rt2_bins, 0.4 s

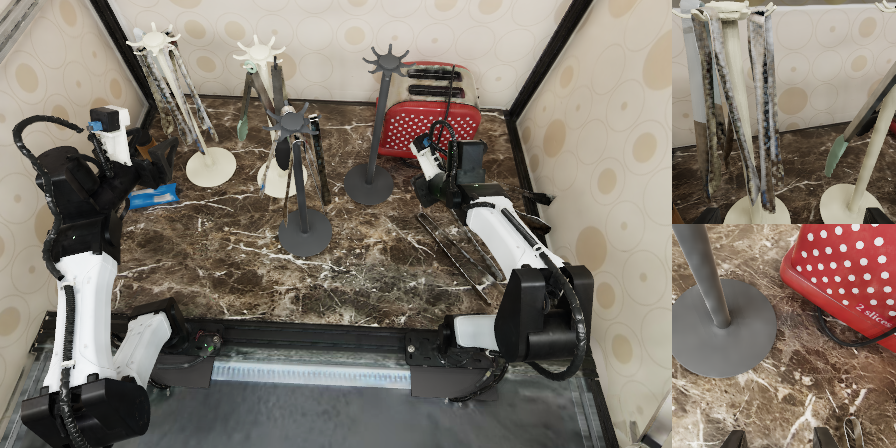R 364 -236 146, 67 26 -70, 49 -86 15, 34. L 301 310 322, 96 -25 -14, -25 -97 1, 73. Camera -158 -40 862, 48 0 -88, 4 -100 2

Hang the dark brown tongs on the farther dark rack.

0 109 101 115 103 176 135 166 128 128 128 128 128 128 52
